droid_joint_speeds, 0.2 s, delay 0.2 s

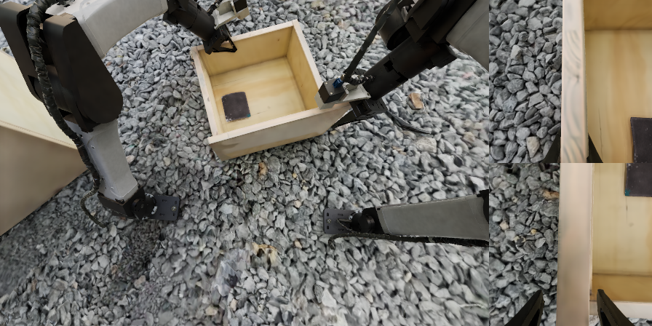R joints 11 97 83 -83 -28 -101, 254 -179 146, -21 43 -88, 93 36 -5, 53. L joints -16 128 109 -47 30 48, 479 85 100, 20 -58 -79, -94 -34 1, 17. Camera 41 -7 557, 19 6 -98, 8 -100 -5

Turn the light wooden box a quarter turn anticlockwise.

[0.00, 0.00, -0.01, -0.01, -0.01, 0.00, 0.14, 0.00, 0.00, 0.00, 0.00, 0.00, 0.00, 1.00]
